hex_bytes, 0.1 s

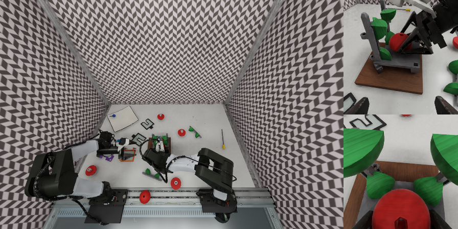R -81 725 308, -10 62 78, 99 1 12, 62. L -241 686 284, 92 35 16, 17 0 -99, 74. Camera 799, -1 77 63, 100 1 0

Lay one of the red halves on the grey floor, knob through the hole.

8048008108037C17F979A80080080080080080031C
